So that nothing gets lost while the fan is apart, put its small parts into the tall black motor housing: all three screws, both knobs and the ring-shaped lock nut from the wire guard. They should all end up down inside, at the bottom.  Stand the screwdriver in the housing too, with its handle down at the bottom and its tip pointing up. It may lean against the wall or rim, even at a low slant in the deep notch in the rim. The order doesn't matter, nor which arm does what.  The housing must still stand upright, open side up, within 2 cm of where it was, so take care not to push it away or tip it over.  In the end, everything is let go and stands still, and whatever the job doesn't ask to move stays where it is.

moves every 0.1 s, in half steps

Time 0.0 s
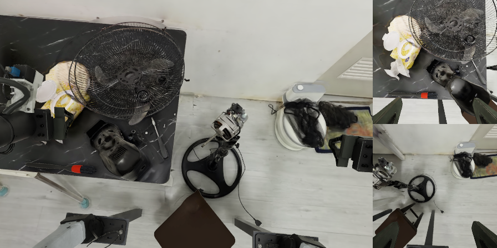C573 R593627278500588547600503494092 L418625296506587549600498491092

L506476513504496501500
L511454526509490506500
L526458549508496507500
L534476561505500509500
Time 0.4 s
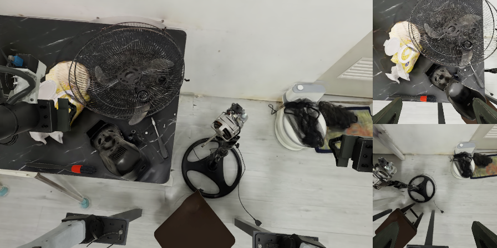C573 R593627278500588547600503494092 L421622301504586550600500491092

L525492546
L525512546497504507500
L530516549496510509500
L541524559494518510500
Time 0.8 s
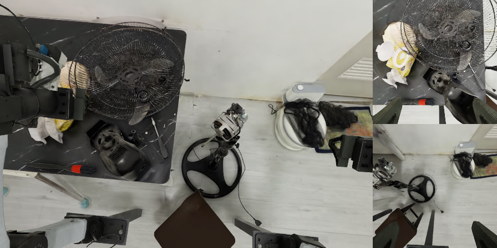C573 R593627278500588547600503494092 L427627308504590544599503486092

L527514545496514509500
L527516545499514508500
L533516548499516508500
L542526558496522509500
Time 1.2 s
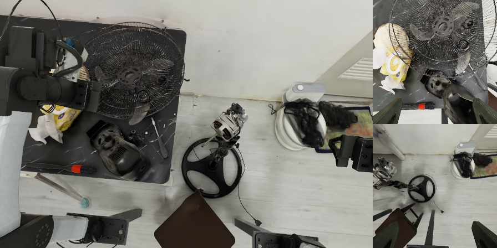C573 R593627278500588547600503494092 L432633314504593538597505478092

L535526548494518509500
L535530546493518506460
L539528548493520506460
L547536549491524505460
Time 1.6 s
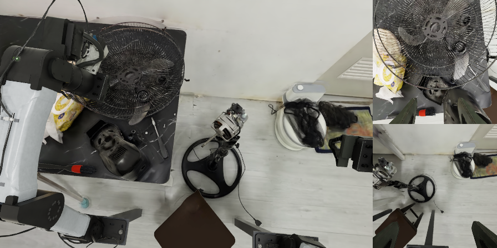C573 R593627278500588547600503494092 L438641322504595530595506469047

L539530537491522505469
L540532535490522503481
L542532540491522501495
L551542546487526499500
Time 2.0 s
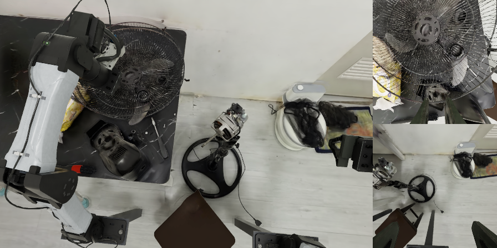C573 R593627278500588547600503494092 L444649328504598522591506459023

L544538535489522500500
L543544537492522499500
L543542537493522497500
L548550541492522499500
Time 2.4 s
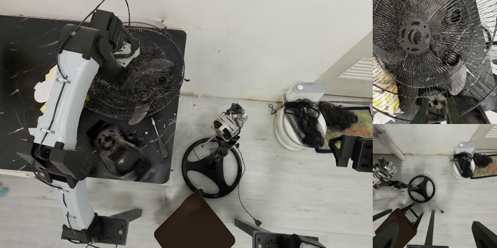C573 R593627278500588547600503494092 L449658334504599514587503450023

L540568529490520498500
L531572519490516498500
L522562509493512497500
L518558503490510498500
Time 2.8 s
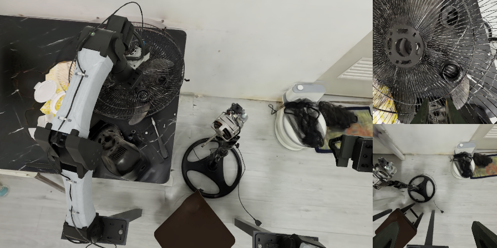C573 R593627278500588547600503494092 L452668337504600509583502445023

L517552500490508498500
L516530502500508496500
L516514502509506495500
L514506497504506495500
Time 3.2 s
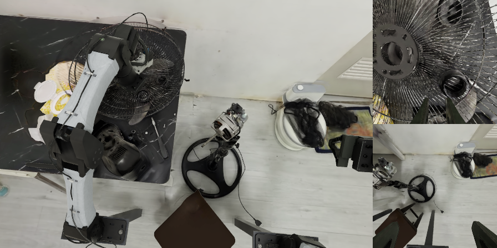C573 R593627278500588547600503494092 L453677337504600505583500444023

L513486494504504495500
L513476501507504494500
L513482501506504496500
L513488501504504495500
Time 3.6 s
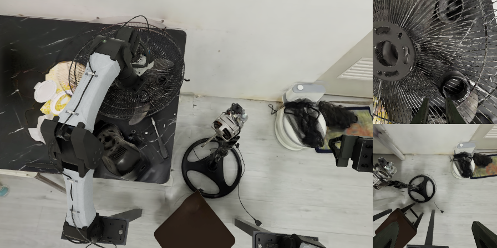C573 R593627278500588547600503494092 L453679337503600505582500443023

L513492501504504495500
L513494501504504495500
L511492500501504496500
L511486500504504495500
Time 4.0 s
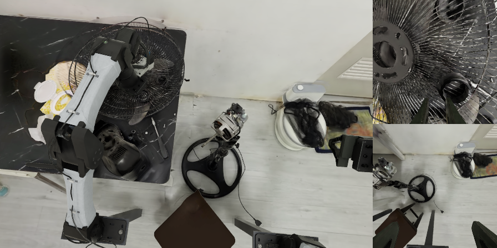C573 R593627278500588547600503494092 L453680337503600504582500443023

L513484501504504495500
L513484501504504495500
L513484501504504495500
L513484501504504495500
L513484501504504495500
L513484501504504495500
L510484502504502495500
L507484503
L503484503
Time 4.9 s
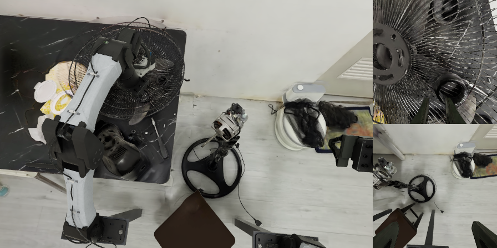C573 R593627278500588547600503494092 L454680337505600504582498442023

L503484503
L501484503
L500486504
L501486503
L501484503
L501486503
L501484503
L501486503
L501486503
L501486503
L501486503
L501484503
L501486503
L501486503
L501496503
L501504503
L502512501
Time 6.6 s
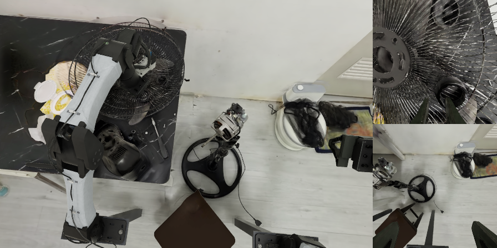C573 R593627278500588547600503494092 L455681337505600506582499442023

L501508498
L501500498
L502492501505500498500
L502498501
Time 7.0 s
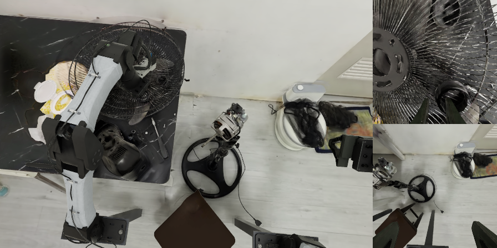C573 R593627278500588547600503494092 L455682338506600507582499442023

L501502498502500501500
L500506496
L499510497497500501500
L499508497
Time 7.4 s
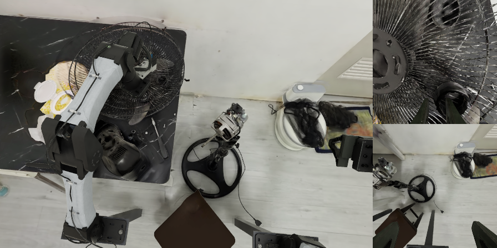C573 R593627278500588547600503494092 L455683338506600507581499442023

L498504499
L498504499
L498504499
L498504499
L498504499
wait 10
L500504500
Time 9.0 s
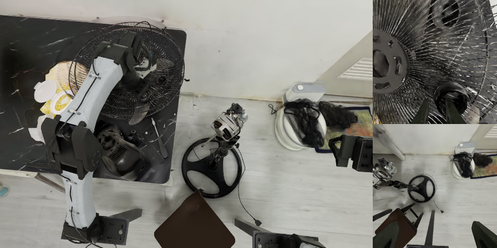C573 R593627278500588547600503494092 L455683338506600507581499442023

L498506499
L500504500
L498504499
L500504500
L500504500
L500504500
L498504499
hold
L500504500499500502495
L498504499499500502495
L498504499500500500492
L498502499500500500492
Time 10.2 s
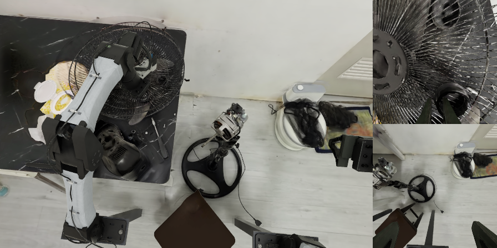C573 R593627278500588547600503494092 L455683338506600507581499442014

L497502497497500501493
L499502497499500502495
L500502500500500500495
L498504499500500500495
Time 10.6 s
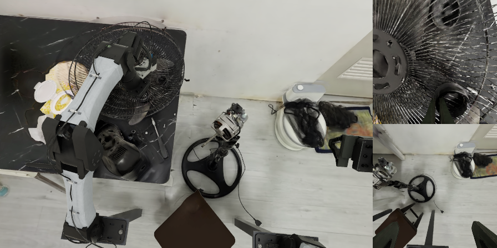C573 R593627278500588547600503494092 L455683338506600507581499442006

L499504497499500502495
L499504497499500502495
L499504497499500502506
L499472502502500501500
L500440506504500500500
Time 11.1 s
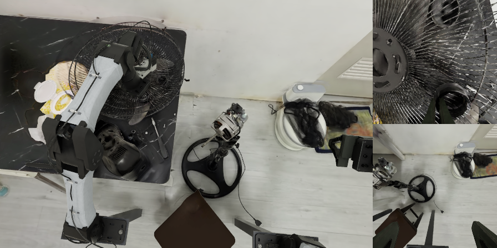C573 R593627278500588547600503494092 L455681337506600506581499442006

L489406489510500502500
L478392470514500508500
L471384439517496507500
L471368426528494505500
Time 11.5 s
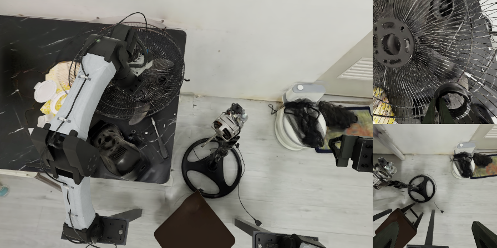C573 R593627278500588547600503494092 L453669331503600508582502442006

L473390416527496502500
L477422418523496503500
L476456419513496505500
L474484419510498506500
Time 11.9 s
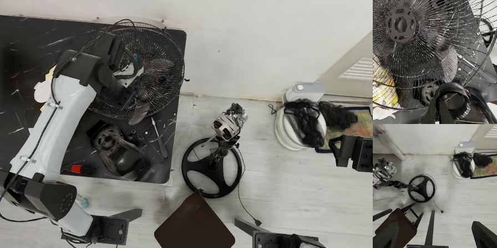C573 R593627278500588547600503494092 L450656318503598518582508443006

L473496416515498506500
L471496411515498506500
L478492435513496505500
L480498438514496503500
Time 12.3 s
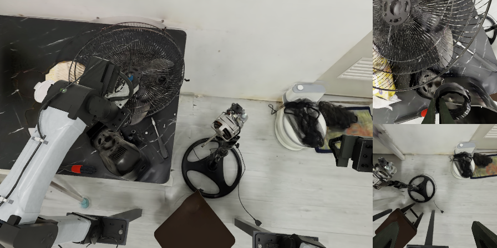C573 R593627278500588547600503494092 L447657306501597524581513443006

L475512432514496503500
L470516413513498505500
L479504440514498503500
L479510444516496504500
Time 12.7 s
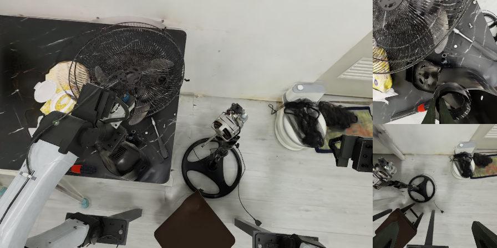C573 R593627278500588547600503494092 L444659295500595530580517443006

L479526440516496504500
L478526442510496506500
L486528460511496504500
L493538474514494503500
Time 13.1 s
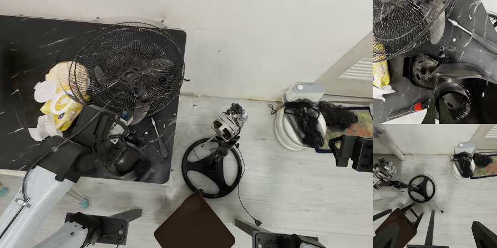C573 R593627278500588547600503494092 L443663288499594535580522444006

L499564480506494507500
L502574490501494507500
L497556497500494506500
L490556492498494506500
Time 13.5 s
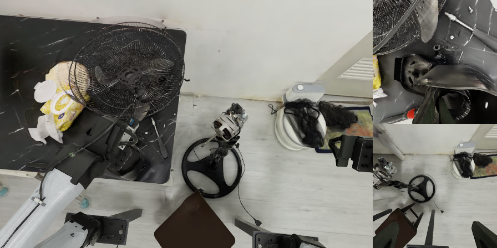C573 R593627278500588547600503494092 L444672287497593536580524444006

L491552494502496505500
L493544491
L494544487493500506500
L496540488490502504500
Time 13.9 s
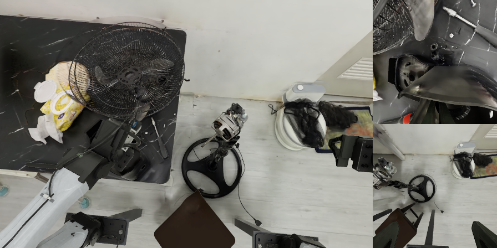C573 R593627278500588547600503494092 L444678287496594535579524444006

L497540486488502504500
L498534484490504503500
L499530487491502501500
L499528487493502501500
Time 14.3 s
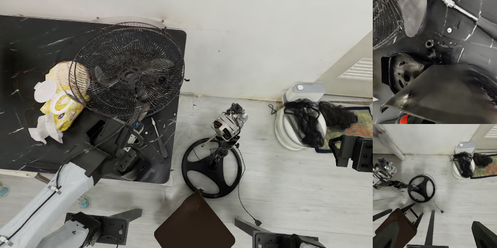C573 R593627278500588547600503494092 L444682286494595530578523442006

L497530486490502503500
L497530486490502503500
L496528488492502503500
L496522488495502502500
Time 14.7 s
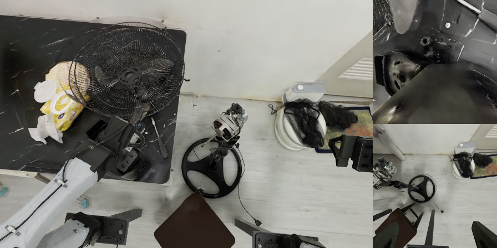C573 R593627278500588547600503494092 L444685285493596526578522441006

L496518488
L496516488
L496514488
L497512490
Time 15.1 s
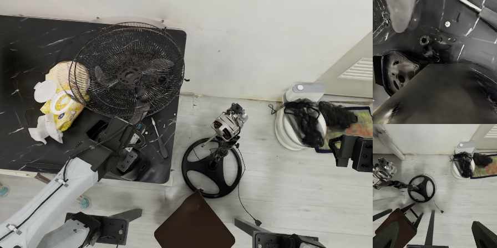C573 R593627278500588547600503494092 L444685285492596526578522441006

L497512490
L497512490
L497512490
L497512490
L497508490
L500504496
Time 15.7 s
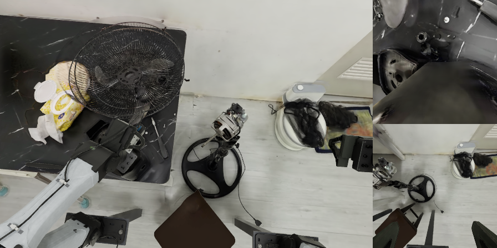C573 R593627278500588547600503494092 L444687284492596525577522441006

hold
hold
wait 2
L501498498500500500514
L501498498500500500512
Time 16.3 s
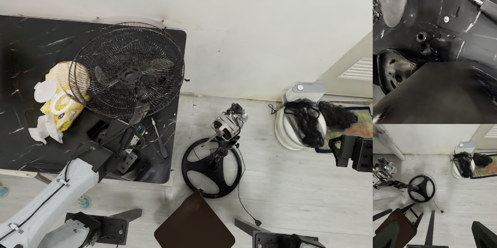C573 R593627278500588547600503494092 L444687284492596525577522441015

L500498500500500500507
hold
hold
hold
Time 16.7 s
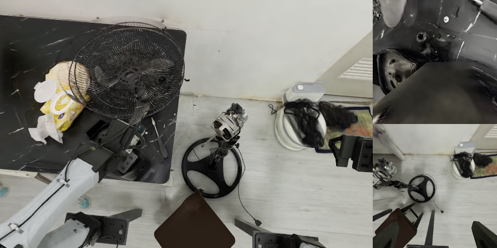C573 R593627278500588547600503494092 L444687284492596525577522441018

L503476503509500495500
L503454508519500490500
L510420517527500485500
L512402524530500484500
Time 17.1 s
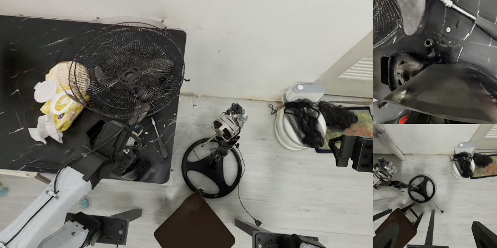C573 R593627278500588547600503494092 L444680285497594534578523443018

L506400522522502494500
L503394520516504502500
L507414516509512510500
L511430515505520515500
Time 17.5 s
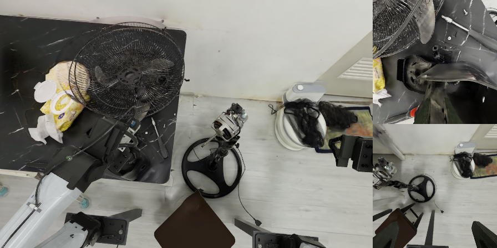C573 R593627278500588547600503494092 L446667286498593537576526440018

L519440518503528519500
L525442523502534522500
L532446532504538523500
L538452539504540523500
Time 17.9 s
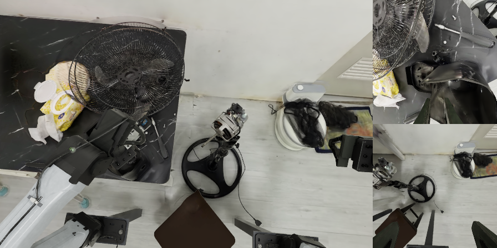C573 R593627278500588547600503494092 L451660288496593536561531427018

L539468542503542525500
L540478544503544525500
L543488548503544525500
L548494552503544525500
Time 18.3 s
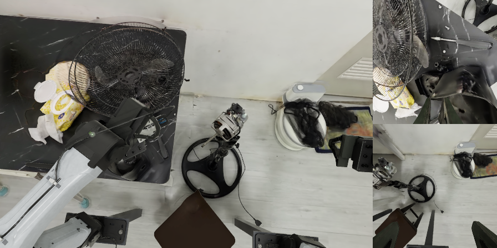C573 R593627278500588547600503494092 L458659294494593536539535415018

L548502552503546525505
L546508551503546525505
L545508548503546525500
L547510549501546524500
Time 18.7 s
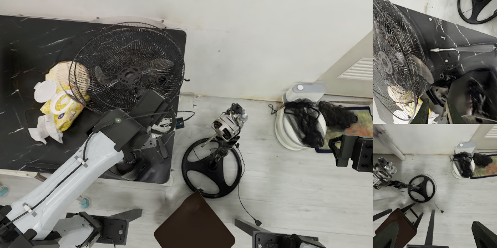C573 R593627278500588547600503494092 L466663300492593534513535407022

L547510549501546524500
L548512552501546524500
L548514552501546524500
L548514552501546524500
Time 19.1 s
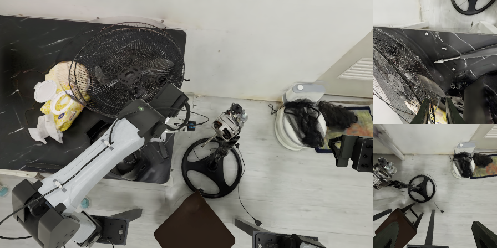C573 R593627278500588547600503494092 L473668306489594534487532406022

L546516546499546523505
L543516543497546525505
L541518542496546526500
L539522542494548526500
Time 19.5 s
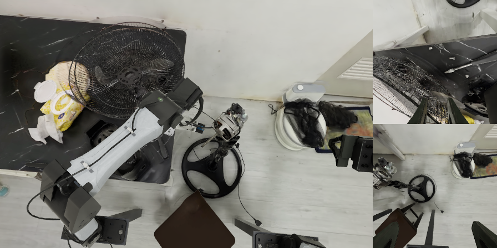C573 R593627278500588547600503494092 L481672312487593533462526411027

L539528543494548526500
L537532543494546526500
L536536545497542523500
L533536546499538519500
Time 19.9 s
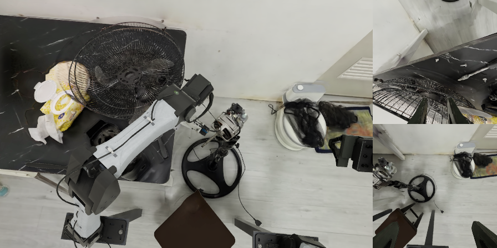C573 R593627278500588547600503494092 L487679318484593532441517421027

L511550532493528517500
L494558526491518512500
L484560517490512509500
L478558513488506508500
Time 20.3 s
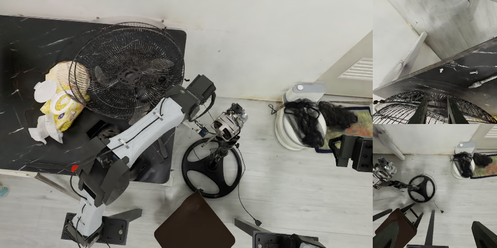C573 R593627278500588547600503494092 L488687321483593531432511428027

L476546506490504509500
L483546506493502506500
L488544508494502504500
L486544509494500504500
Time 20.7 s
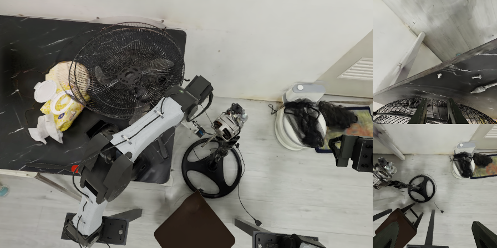C573 R593627278500588547600503494092 L487691323481594530430509429027

L484544507494498504500
L485538505494498504500
L491528501495500502500
L499520497497502501500
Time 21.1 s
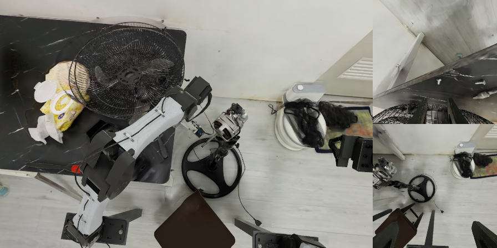C573 R593627278500588547600503494092 L486694323481594530430508429027

L502516494
L505512493497502501500
L502510494
L501510496
L501510496
L501510496
L501510496
L501510496
L501510496
L501510496
L501510496
L501510496
L499508497
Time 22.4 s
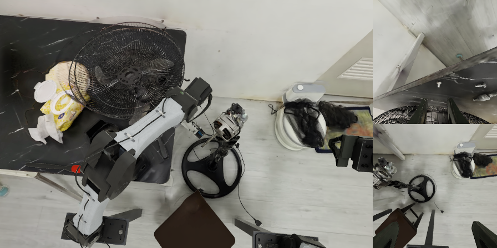C573 R593627278500588547600503494092 L487695323481594529429508430027

L499508497
L498506499
L498506499
L498506499
L500506500
L498506499
L498504499
L498504499
L498504499
L500504500
L498504499
L498504499
L498504499
L498504499
L491516505
L487524510499498502500
L481528510
